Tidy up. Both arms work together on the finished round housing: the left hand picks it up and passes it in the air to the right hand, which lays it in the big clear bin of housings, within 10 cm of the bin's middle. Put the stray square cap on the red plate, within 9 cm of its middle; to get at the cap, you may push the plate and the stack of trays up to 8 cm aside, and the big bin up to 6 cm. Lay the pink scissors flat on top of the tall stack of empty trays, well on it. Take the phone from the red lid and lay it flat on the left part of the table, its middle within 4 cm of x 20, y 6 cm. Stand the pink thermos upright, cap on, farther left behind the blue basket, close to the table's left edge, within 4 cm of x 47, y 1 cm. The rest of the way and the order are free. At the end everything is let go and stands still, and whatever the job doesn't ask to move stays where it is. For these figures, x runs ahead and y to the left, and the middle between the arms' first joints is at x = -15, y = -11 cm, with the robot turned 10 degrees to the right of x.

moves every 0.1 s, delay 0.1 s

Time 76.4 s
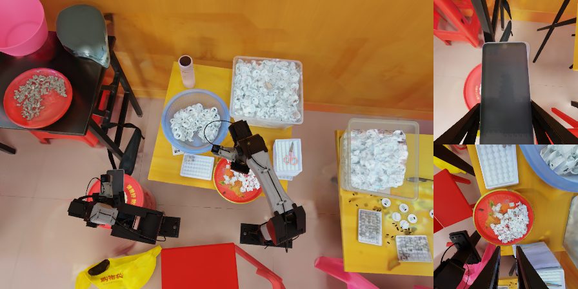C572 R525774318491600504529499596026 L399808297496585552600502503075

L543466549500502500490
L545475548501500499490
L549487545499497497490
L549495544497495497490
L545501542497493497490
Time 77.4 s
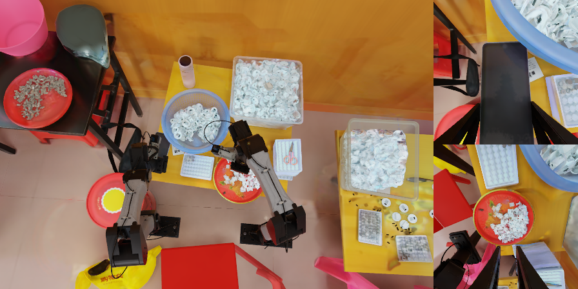C572 R525774318491600504529499596026 L444802333513584552598498479075

L494531499496492503490
L492524497498494503490
L491516496498496503490
L491512496498496503490
L492509498498496503514
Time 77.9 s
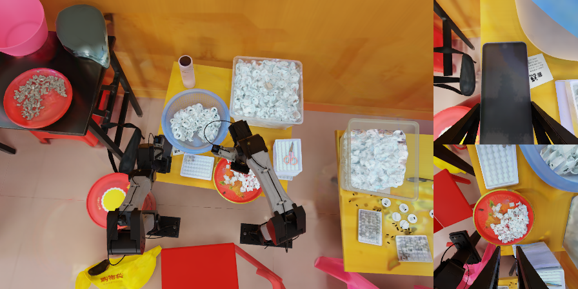C572 R525774318491600504529499596026 L444808333512585552598497482075

L493509498498496503512
L493509498498496503508
L492510497498496503500
L493510495497497503500
L494508495497497503500
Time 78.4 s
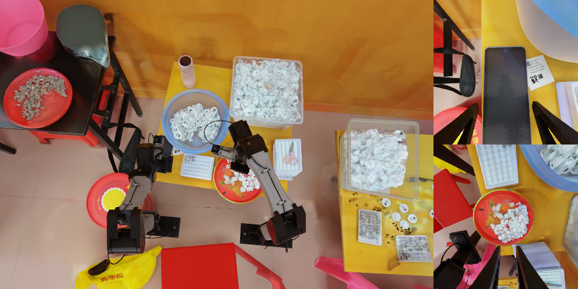C572 R525774318491600504529499596026 L444809333511585552599498483086

L495504497498498502500
L497503498
L499502499
L499502499
hold
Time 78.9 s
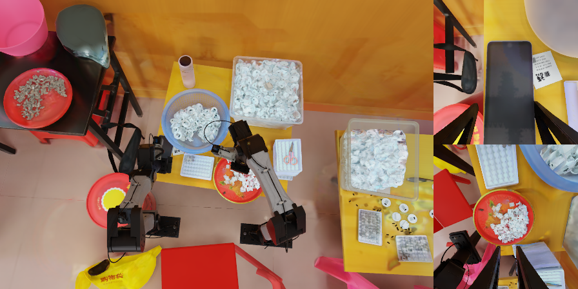C572 R525774318491600504529499596026 L443810333508586551599499485086

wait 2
L499480503503500500506
L499460507505500500506
L498441505508500501500
L497428506511500501500
L497423501512498501500
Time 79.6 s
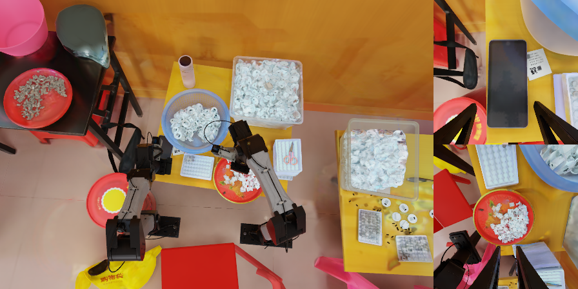C572 R525774318491600504529499596026 L443800329508587548599499485091

L498420503512496501500
L500415515514493500500
L503414525515491499500
L513423544518492498500
L521433558520493497500
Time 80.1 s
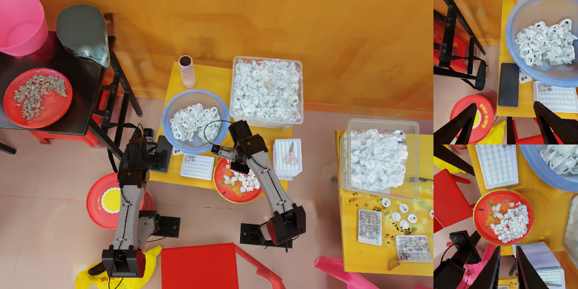C572 R525774318491600504529499596026 L442773333503581559600502492091

L528457569518495497500
L531472573516497497500
L533483574514498497500
L534485574514499498500
L534486573514500498500
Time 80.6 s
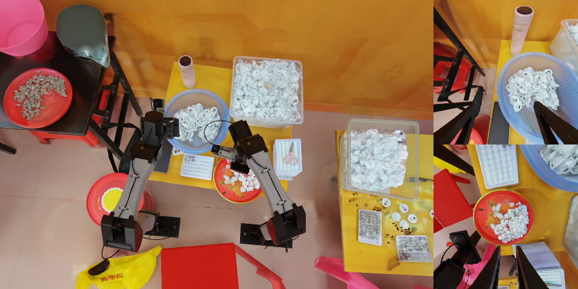C572 R525774318491600504529499596026 L455763366503564576600500495091

L534488573513501499500
L533491570512502499500
L533492569512503500500
L527493554510502500500
L521493542508502500500
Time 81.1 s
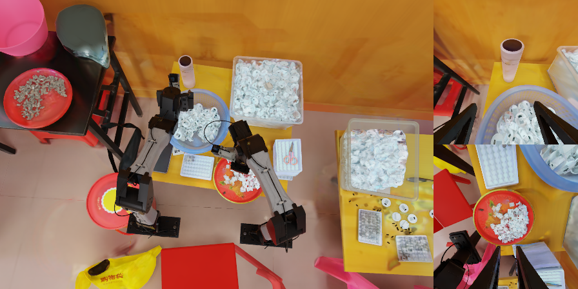C572 R525774318491600504529499596026 L466765395505553584600500494091

L515489523506502500500
L511485513505502500500
L509483507505502500500
L509483506505502500500
L509485506504502500500
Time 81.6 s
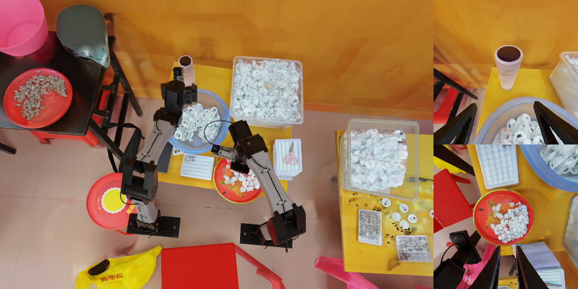C572 R525774318491600504529499596026 L468766400505552585600500494091

L509485505504502500500
L508488504503502500500
L505494502
L502498501
hold
